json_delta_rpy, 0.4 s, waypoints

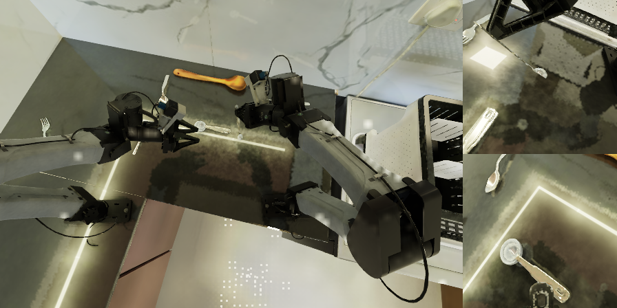R 275 -141 124, 44 64 -63, 43 -76 -48, 13. L 203 -5 124, 3 -95 -31, -96 -12 26, 39. Camera -40 -99 676, 31 -2 -95, -3 -100 1

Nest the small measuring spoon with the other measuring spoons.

{"right": {"position": {"x": -49.8, "y": 75.7, "z": 51.2}, "rotation": {"roll": 16.3, "pitch": -16.8, "yaw": 15.0}, "grip": 0.10}, "left": {"position": {"x": -61.2, "y": 74.0, "z": 67.2}, "rotation": {"roll": -22.2, "pitch": 4.3, "yaw": -0.5}, "grip": 0.46}}
